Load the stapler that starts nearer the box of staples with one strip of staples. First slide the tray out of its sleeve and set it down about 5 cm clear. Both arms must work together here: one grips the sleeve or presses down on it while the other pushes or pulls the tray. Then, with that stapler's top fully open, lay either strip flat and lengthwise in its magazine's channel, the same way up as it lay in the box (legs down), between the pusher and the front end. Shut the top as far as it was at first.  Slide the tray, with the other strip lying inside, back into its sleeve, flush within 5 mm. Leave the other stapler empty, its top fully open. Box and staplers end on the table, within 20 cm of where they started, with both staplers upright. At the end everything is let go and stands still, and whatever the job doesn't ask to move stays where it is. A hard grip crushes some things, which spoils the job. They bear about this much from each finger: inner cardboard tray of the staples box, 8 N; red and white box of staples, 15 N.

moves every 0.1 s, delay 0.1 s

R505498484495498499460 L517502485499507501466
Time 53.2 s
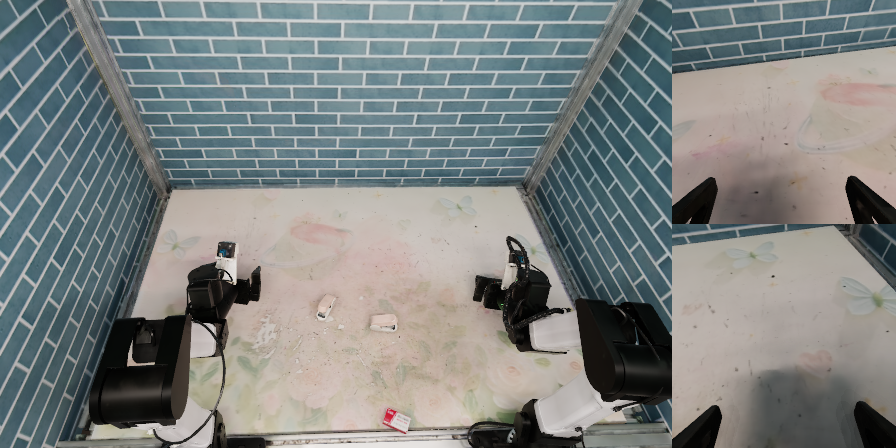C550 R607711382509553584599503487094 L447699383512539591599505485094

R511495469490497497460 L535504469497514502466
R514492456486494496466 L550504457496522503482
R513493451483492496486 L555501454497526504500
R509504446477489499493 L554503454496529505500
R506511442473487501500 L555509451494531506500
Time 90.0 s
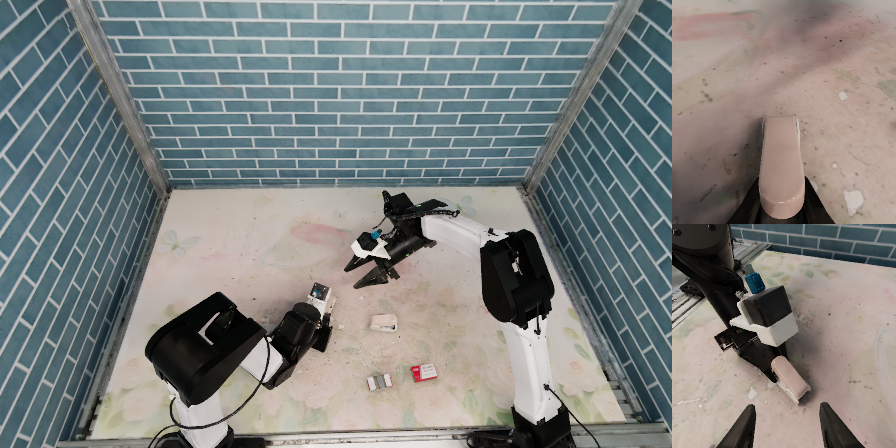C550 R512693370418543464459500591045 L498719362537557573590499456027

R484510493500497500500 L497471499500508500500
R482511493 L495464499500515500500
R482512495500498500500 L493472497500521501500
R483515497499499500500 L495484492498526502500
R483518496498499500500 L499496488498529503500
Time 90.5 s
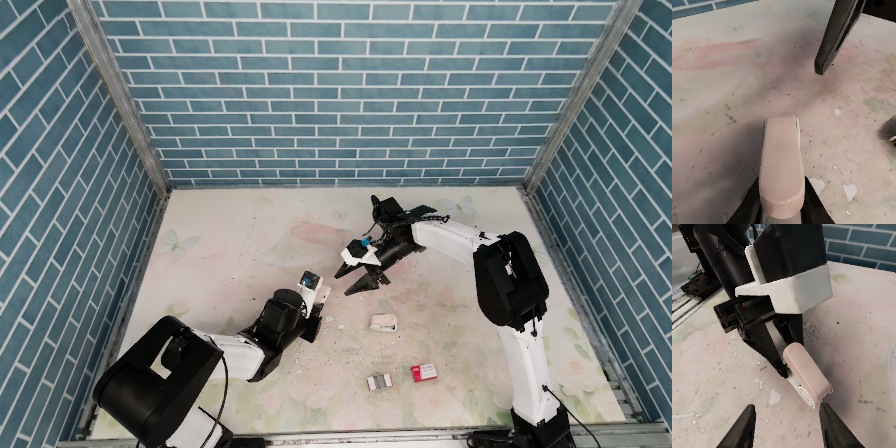C550 R506694366419543460455498589045 L492708363545555570584499446027

R483520496 L501500487498531502500
R482519496498499499500 L503503487500532500500
R482518496499499499500 L503505489501532499500
R484516498 L507511491502528499500
R487513500500499500500 L509514491501524498500
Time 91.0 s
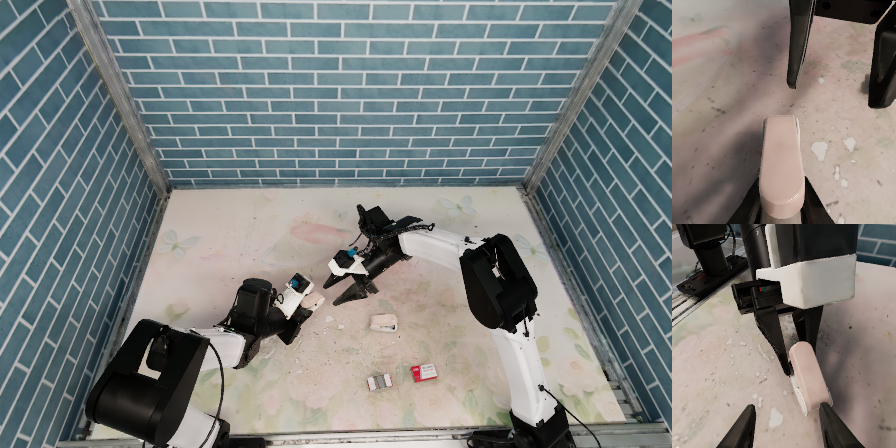C550 R499700362420543458453499588045 L488713360562559551565498424027

R490511501 L511511493502519498500
R492511501 L509505498504515497500
R493509502 L509499503505512496500
R493508501 L508497504505509496500
R493510500499500500500 L507498503503506497500
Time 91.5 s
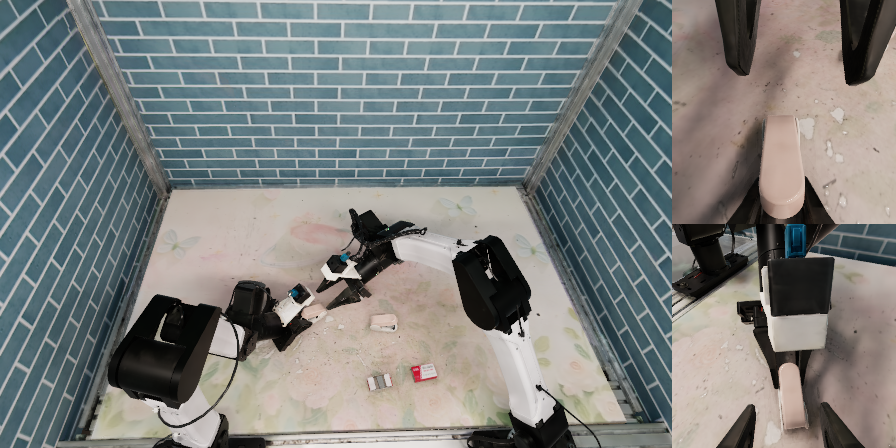C550 R497701361421543457452499588045 L489719358569559541552498415027

R492512499 L506499501502505498500
R491512499499499500500 L506500501501503498500
R492512499 L505501501500503498500
R494510501 L505501500499502498500
R496506503 L504501499499502498500
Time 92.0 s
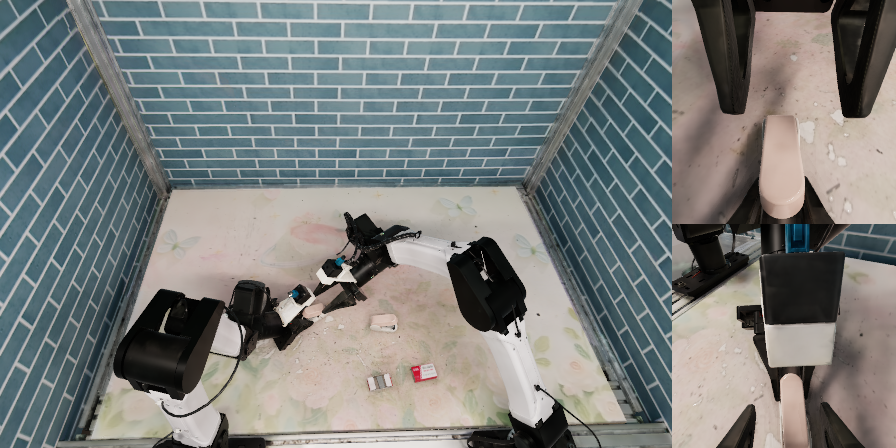C550 R494704360421543456451499587045 L489719358571557541550500414027

R498505504 L504501499
R498505504 L504501499
R498505504 L503500499
R498505504 L503501498
R498504503 L503500498
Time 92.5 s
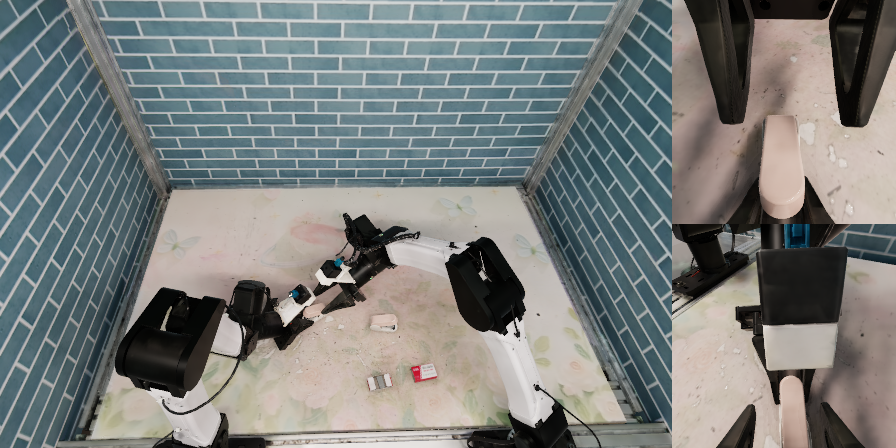C550 R494705360421543456451500587045 L490719358571557541550500413027

R499501503 L503500499
R499497503 L502500499
R499497503
R499497502
hold
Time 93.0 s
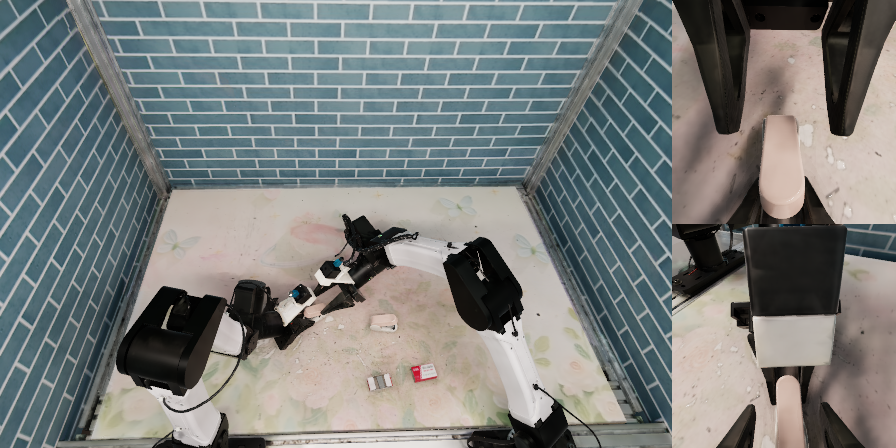C550 R493705361421543456451499587045 L490719358572557540549499413027

hold
hold
R497504498499500500494
R494506497499499500494
R494507496499499500494
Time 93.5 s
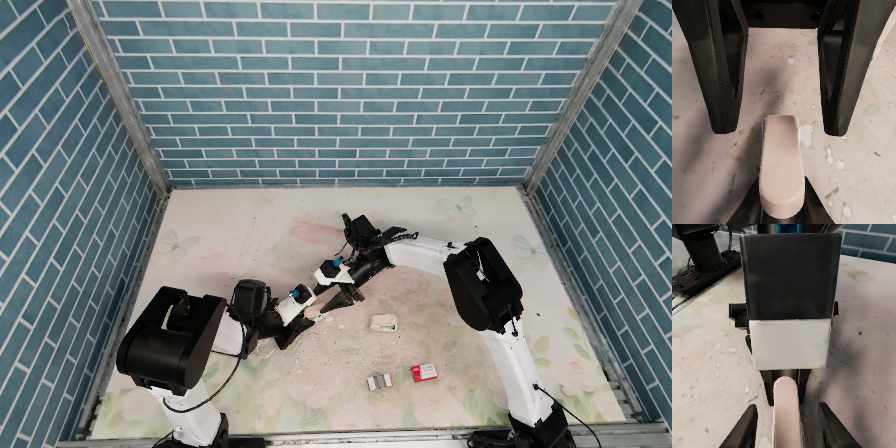C550 R493705361421543456451499587040 L490719358572557540549499413027

R493508494
R492506494
R492506494
R493508493
R493510493
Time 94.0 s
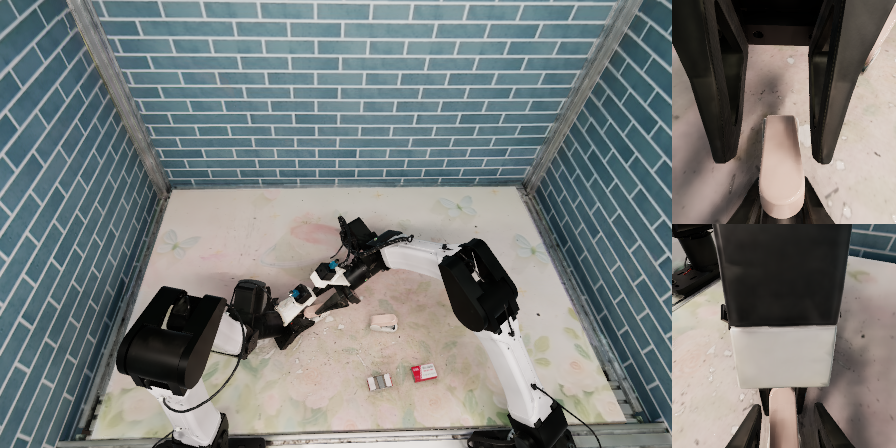C550 R490707360421542456451499587037 L490719358572557540549499413027

R495510493
R498511494
R501510494
R502509494
R502508494
